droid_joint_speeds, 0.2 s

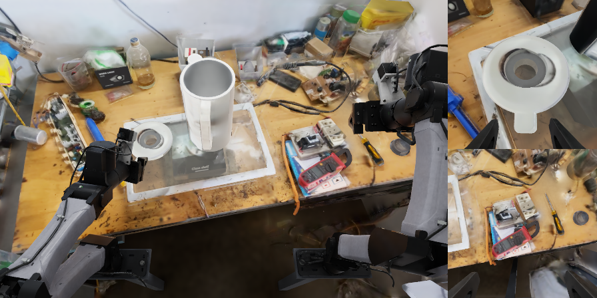R joints -13 77 100 -84 -4 -12, 278 -355 317, 47 -2 -88, 1 -100 3, 92. L joints -9 52 25 -14 6 4, 280 256 115, 73 -20 -65, -27 -96 0, 57. Camera -127 9 903, 49 -1 -87, -1 -100 1

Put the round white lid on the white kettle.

[0.00, 0.00, 0.00, 0.00, 0.00, 0.00, 0.00, 0.00, 0.07, -0.12, 0.19, 0.00, 0.00, 0.39]
